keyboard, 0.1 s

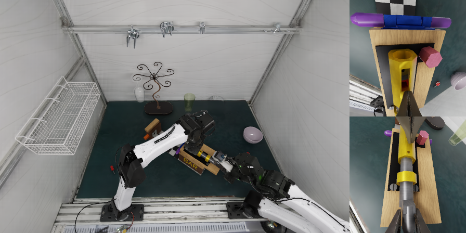R 220 708 304, -47 67 58, 58 -26 77, 19. L 116 693 383, 21 96 19, 54 -28 79, 0. Camera 887, 1 76 65, 100 -1 0

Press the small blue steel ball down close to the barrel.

R> a2 w1 x6
